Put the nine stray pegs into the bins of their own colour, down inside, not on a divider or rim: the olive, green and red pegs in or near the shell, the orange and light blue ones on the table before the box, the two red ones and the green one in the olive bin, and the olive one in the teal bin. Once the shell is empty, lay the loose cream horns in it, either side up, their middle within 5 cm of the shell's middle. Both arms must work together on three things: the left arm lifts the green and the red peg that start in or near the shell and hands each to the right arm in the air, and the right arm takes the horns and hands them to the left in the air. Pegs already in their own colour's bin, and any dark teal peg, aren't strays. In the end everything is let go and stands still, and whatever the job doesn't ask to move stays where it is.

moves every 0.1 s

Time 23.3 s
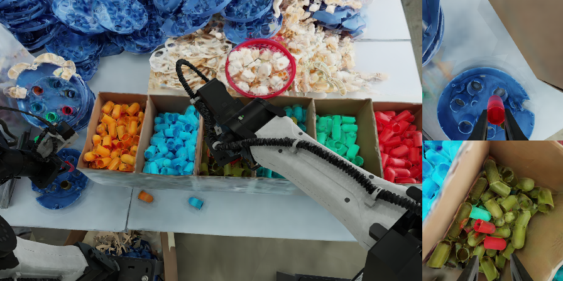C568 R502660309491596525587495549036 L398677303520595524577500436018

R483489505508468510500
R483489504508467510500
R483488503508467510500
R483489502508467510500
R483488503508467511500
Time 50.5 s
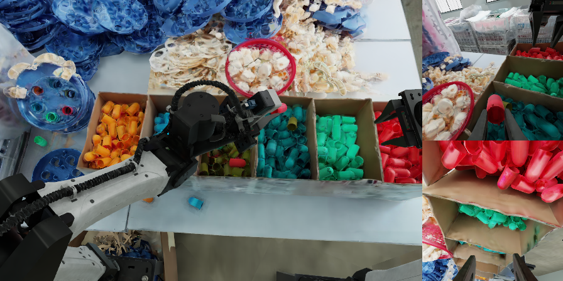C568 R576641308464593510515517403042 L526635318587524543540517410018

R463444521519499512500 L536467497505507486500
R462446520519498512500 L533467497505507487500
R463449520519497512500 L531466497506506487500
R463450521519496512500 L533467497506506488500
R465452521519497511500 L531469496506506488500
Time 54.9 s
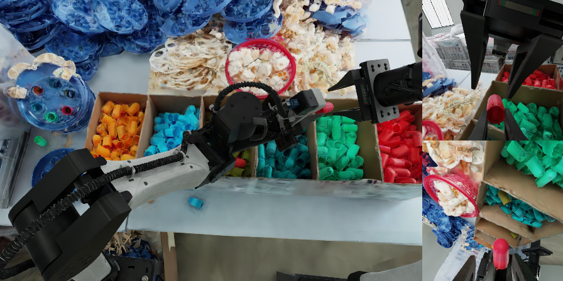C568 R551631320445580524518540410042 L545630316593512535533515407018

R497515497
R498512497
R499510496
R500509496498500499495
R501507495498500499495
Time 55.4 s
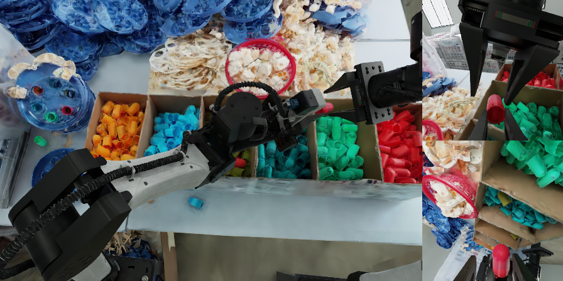C568 R550632320445580524518539410039 L545631316593512535533515407018

R501507495498500499494
R501507495497500499494
R501507495497500499494
R501507495498500499494
R501506496498500499494
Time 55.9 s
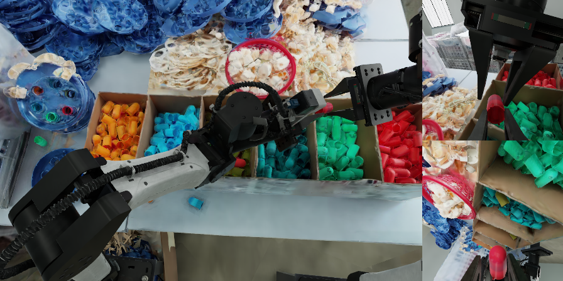C568 R550634319444580522518538409029 L545631316593513535533515407018

R501503497499500499494
R501500500500500499494
R501499500500500499494
R501499500500500499494
R501499500500500500494
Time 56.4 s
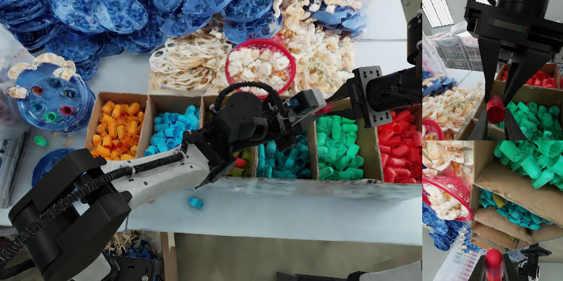C568 R550634319445581522518537409019 L545631316593513535533515407018

R500499500500500500494
R500499500501500500494
R500499500501500500495
R500499500500500500495
R500499500500500500507
hold
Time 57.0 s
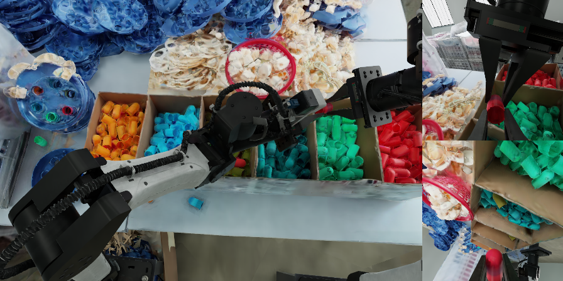C568 R550634319445581522518537409018 L545631316593513535533515407018

hold
hold
L500500499500500499518
L500500499500500499518
L500500500500500499510
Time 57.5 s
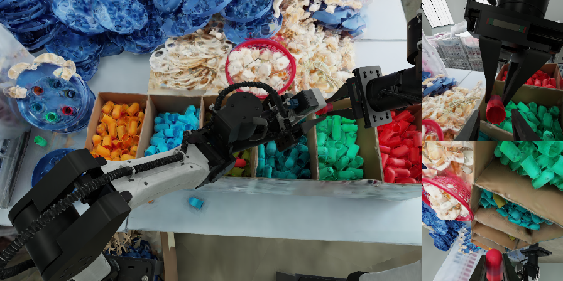C568 R550634319445581522518537409018 L545631316593513535533515407035

hold
hold
hold
R501497498 L497501498
R502495496 L495502497
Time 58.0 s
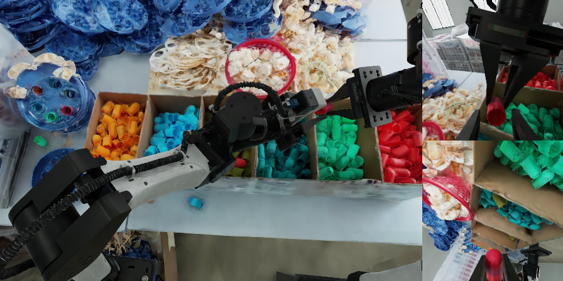C568 R550634319445581522518537409018 L545630316593511535533516407035

R507488493499500500500 L487501493
R511482490498500500500 L480501490499501501500
R523478489499503496500 L468500486499502501513
R535480488499506491500 L460489484500503499513
R534487487498506491500 L464483488502503498507
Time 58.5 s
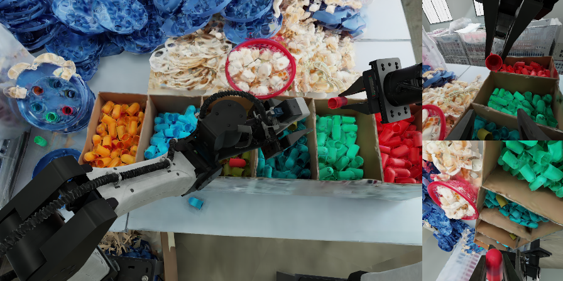C568 R557628319450582526517539409018 L537633313593514535533514407048

R537496487499507489500 L463483490502504498500
R540505487499508488500 L461489490502505499500
R546512487500509486500 L455495490501505500500
R537514489499507489500 L465495490501504500500
R536521492499506489500 L465495490500505500500
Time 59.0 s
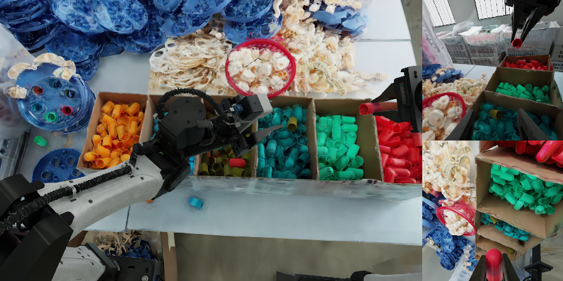C568 R569627315463588531512537408018 L524630314593512535533514407048

R538525496500506489500 L462498490499505501500
R544530495500507488500 L453501492498503501500
R535522497500505490500 L465503491498503502500
R534521497500503490500 L467507489495502502500
R534523496500502491500 L464510490492500503500
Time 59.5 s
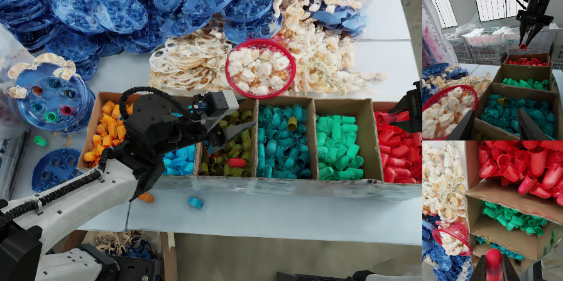C568 R581635312475592532509535407018 L509628315593511536534514407048

R540530492498502491500 L454513492489496503500
R532525494498501492500 L465510492490497502500
R531527496498499493500 L467511490489497502500
R532532496497499495500 L464513490487496502500
R537541494494499496500 L455514492486493501500
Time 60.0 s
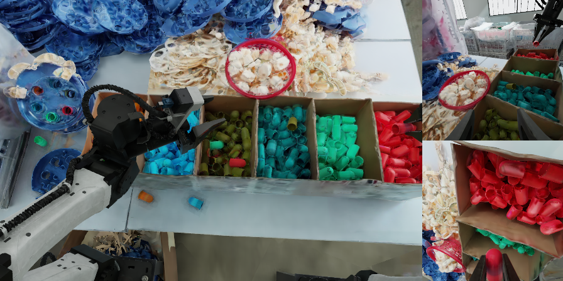C568 R592642310483593532510533406018 L494628317589514544543510410048

R530536495494499497500 L467512490488495500500
R523539497493499499500 L469514489487495500500
R518539496493499500500 L465516488485494500500
R520542495493500500500 L456516490484492500500
R516542493492500501500 L455516488484491499500
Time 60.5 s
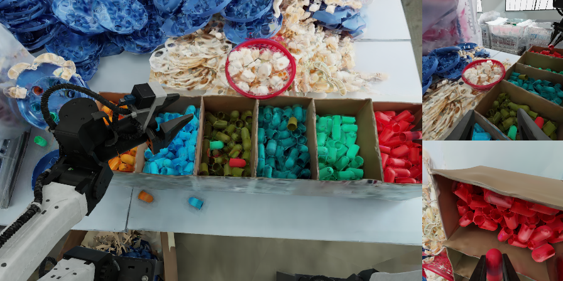C568 R600651309484595527510529405018 L478628318581517555556503417048

R511538492493500502500 L457519486484491499500
R507532493494499502500 L462521484484492498500
R506526494495500501519 L462522484484491498500
R505523495495500501519 L462522483485491498500
R505521494495500501511 L467522483486492498500
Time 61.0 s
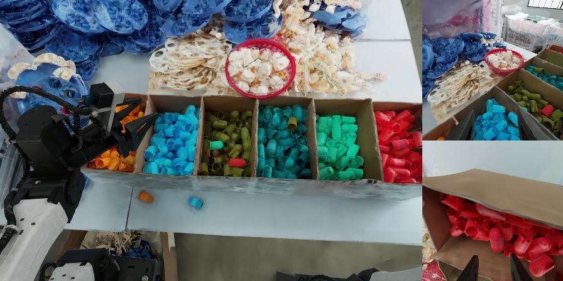C568 R601655309484595526510527404036 L459630318570523568570494429048

R500513492494501502500 L467523482486492498500
R495505490493501503500 L467525482486491498500
R493501489492502504500 L469524482487492498500
R482493490492503503500 L471523482489492498500
R471486493493504503500 L472522482490492498500
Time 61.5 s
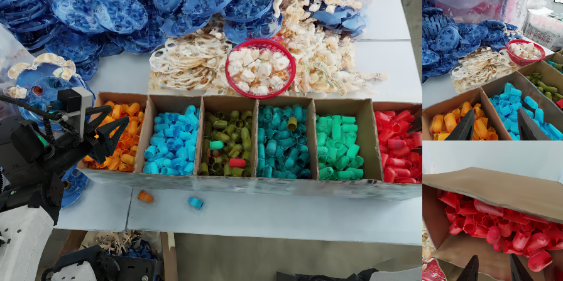C568 R599654308483596523509525404036 L443635317557530577582488444048

R461482494493504502500 L470522483490491498500
R458479492491504502500 L469522484491491498500
R459480491488504501500 L469522484492490498500
R459484489485504501500 L470521486492490498500
R470491487485504501500 L482519487493494497500
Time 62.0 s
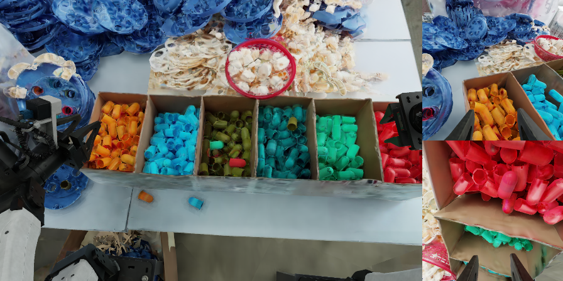C568 R581646310482597517511519403036 L426639316540535585591488461048

R471495484483504501500 L481523487492494497500
R469497482482504500500 L477524487491492497500
R461499483480503500500 L469528487490489497500
R469503484481503500500 L478523488492491497500
R471508486481505499500 L476521490493491498500
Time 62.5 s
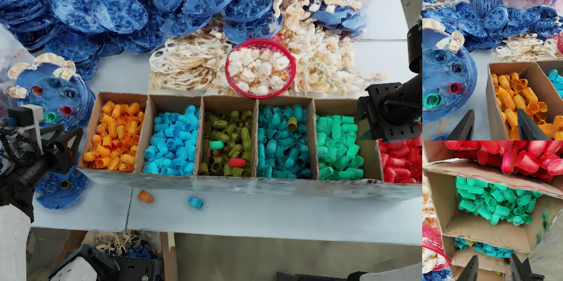C568 R566641309482598507513509401036 L414645314529540587596486475048

R470511486481505498500 L472521491493489500500
R463511489482504497500 L463523492493486501500
R471510489484504498500 L471517494495489502500
R473511490485505496500 L470516495496490503500
R472512491486505495500 L467516495497489504500
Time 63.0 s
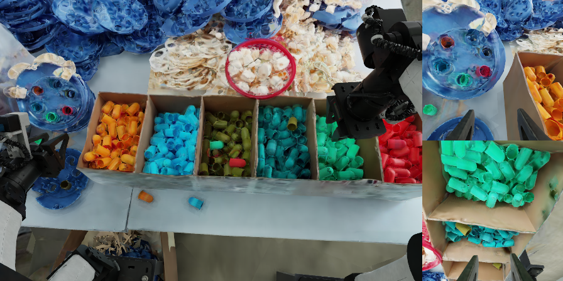C568 R552641309483599498512500401036 L402652313516546587598485490048

R464513492486504494500 L460519495496487504500
R472513491487503494500 L469513496497490504500
R474513492488504493500 L469514497497490504500
R474514492490505491500 L467514498497490505500
R467514494491504489500 L460518497496488505500
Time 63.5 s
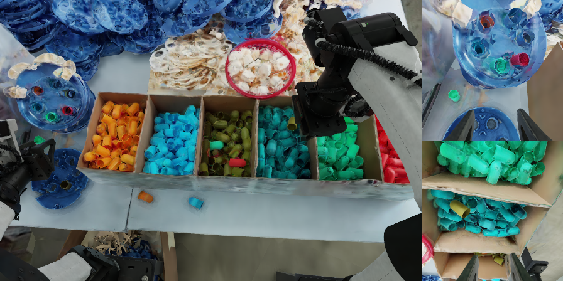C568 R536642309487599494513496401036 L390660312503551586599487505048

R475514492491503490500 L468511498497490504500
R477515494492504489500 L469508501499491505500
R477516494493505488500 L469509503499492505500
R471517496495504487500 L466514503499491504500
R478517493494503488500 L473510502499492502500
